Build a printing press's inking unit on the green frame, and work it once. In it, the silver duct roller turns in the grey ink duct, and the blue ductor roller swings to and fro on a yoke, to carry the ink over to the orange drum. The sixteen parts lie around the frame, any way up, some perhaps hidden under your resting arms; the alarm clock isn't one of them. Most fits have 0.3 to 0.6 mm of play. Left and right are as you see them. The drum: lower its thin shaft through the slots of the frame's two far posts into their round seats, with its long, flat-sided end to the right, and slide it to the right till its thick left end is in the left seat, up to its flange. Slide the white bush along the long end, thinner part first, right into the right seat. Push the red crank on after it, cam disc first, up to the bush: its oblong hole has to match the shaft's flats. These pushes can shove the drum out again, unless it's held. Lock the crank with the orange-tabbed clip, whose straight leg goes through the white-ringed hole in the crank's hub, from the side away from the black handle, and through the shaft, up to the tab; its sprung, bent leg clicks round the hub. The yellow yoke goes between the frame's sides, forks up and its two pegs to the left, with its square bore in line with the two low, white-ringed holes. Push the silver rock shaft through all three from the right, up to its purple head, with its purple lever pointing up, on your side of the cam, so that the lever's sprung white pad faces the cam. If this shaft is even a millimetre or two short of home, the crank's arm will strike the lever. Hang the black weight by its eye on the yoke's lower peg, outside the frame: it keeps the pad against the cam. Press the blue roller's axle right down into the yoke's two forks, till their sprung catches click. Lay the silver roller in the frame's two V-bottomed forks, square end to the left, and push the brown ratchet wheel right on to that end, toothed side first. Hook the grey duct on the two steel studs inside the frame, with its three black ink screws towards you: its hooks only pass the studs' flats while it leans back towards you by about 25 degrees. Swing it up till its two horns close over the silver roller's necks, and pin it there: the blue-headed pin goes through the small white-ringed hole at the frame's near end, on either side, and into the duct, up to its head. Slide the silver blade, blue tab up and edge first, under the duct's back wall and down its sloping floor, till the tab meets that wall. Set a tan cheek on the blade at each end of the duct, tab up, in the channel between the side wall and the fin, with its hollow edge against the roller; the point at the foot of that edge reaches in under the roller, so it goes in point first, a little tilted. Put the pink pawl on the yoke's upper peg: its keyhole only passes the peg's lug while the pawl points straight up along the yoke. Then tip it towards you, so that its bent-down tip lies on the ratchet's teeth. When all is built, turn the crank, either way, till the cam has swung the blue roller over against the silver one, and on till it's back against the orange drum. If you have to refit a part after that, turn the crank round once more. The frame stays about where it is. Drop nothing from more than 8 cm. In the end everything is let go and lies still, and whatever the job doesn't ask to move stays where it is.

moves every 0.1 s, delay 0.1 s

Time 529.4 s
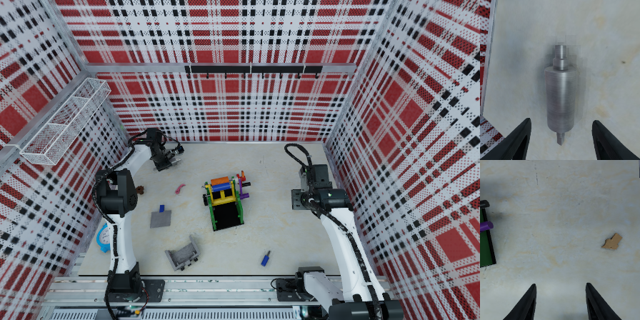C550 R555673344500587548600500500050 L405707418496590544544541420063

L502494504
L502495503
L502496502
L502496502
L501496502
L501496502
L501496502
L501496502
L502496502
L501496502
L502496502
L502496502
L501496502
L502496502
L502505505499500500500
L502512508
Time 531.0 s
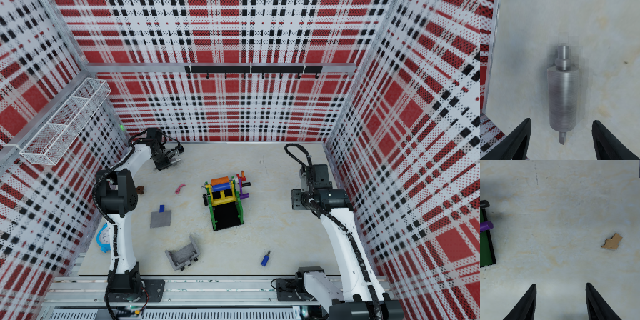C550 R555673344500587548600500500050 L405707419496589544543542420063

L502513507
L502514506498499500500
L502508507
L502505509
L502504506
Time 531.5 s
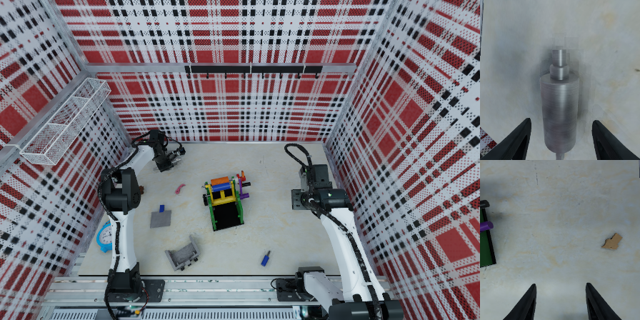C550 R555673344500587548600500500050 L405713421496591542543539419063

L502504506
L502503507
L502504508
L501504508
L502501506
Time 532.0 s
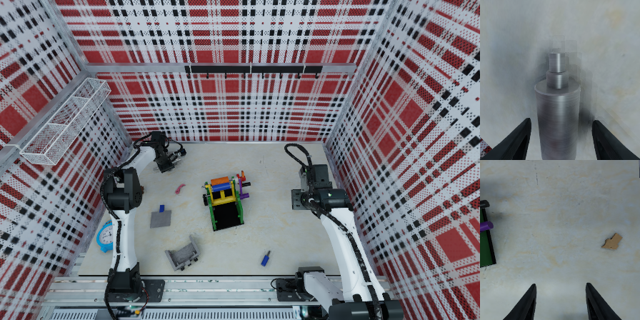C550 R555673344500587548600500500050 L405717422496591541543539419063

L502498505
L501497504
L502498503
L502498503
L501498503
L501498503
L501498503
L501498503
L502497503
L501498502
L501498501
